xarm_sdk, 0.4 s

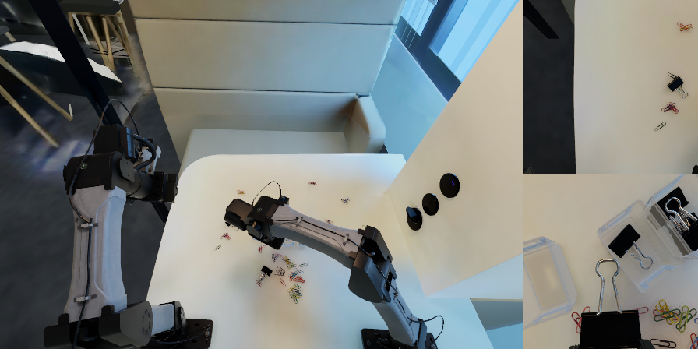R 267 50 115, 37 -18 -91, -43 -90 0, 32. L 276 357 316, 47 0 -88, 2 -100 1, 92. Camera -87 72 846, 63 2 -78, 5 -100 1
right.set_servo_cartesian([266.7, 50.1, 114.5, 179.9, -24.1, -25.5])
right.set_gripper_position(297)
left.set_servo_cartesian([275.9, 356.6, 315.7, 179.3, -28.2, 1.7])
left.set_gripper_position(849)

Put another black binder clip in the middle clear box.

right.set_servo_cartesian([281.4, 10.1, 155.6, 180.1, -10.5, -5.9])
right.set_gripper_position(246)
left.set_servo_cartesian([275.9, 356.6, 315.7, 179.3, -28.3, 1.7])
left.set_gripper_position(850)
